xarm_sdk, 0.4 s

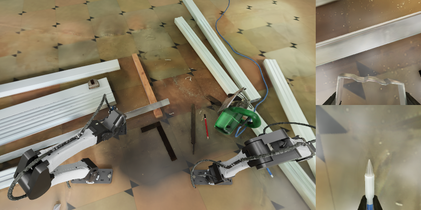R 89 -569 36, 17 10 -98, 29 -95 -5, 9. L 233 186 93, 52 0 -85, 7 -100 4, 74. Camera -156 -33 932, 53 1 -85, 1 -100 0
right.set_servo_cartesian([89.4, -569.4, 35.6, -177.3, -10.9, 16.6])
right.set_gripper_position(80)
left.set_servo_cartesian([232.9, 185.6, 92.7, 177.6, -31.4, 5.1])
left.set_gripper_position(671)

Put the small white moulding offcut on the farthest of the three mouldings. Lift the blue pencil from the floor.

right.set_servo_cartesian([109.1, -529.1, 183.3, -175.2, -17.1, 9.8])
right.set_gripper_position(0)
left.set_servo_cartesian([328.7, 289.5, 116.2, 179.3, -32.5, 8.9])
left.set_gripper_position(297)
